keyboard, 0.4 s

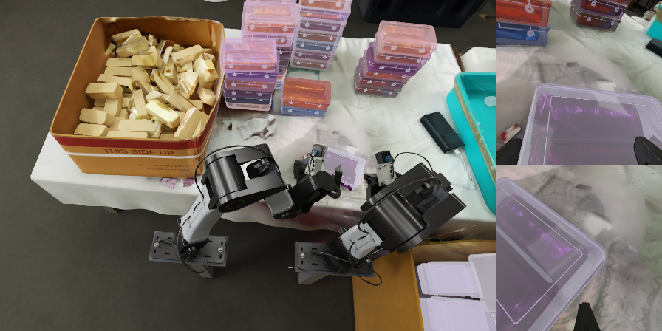R 366 808 382, -26 61 74, 94 -1 34, 0. L 235 793 415, 49 35 80, 87 -27 -42, 92. Camera 839, 1 89 46, 100 -1 0

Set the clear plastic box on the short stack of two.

R> a6 r1 w1 i1 q1 j1 L> d9 r2 s6 k1 e2 l1
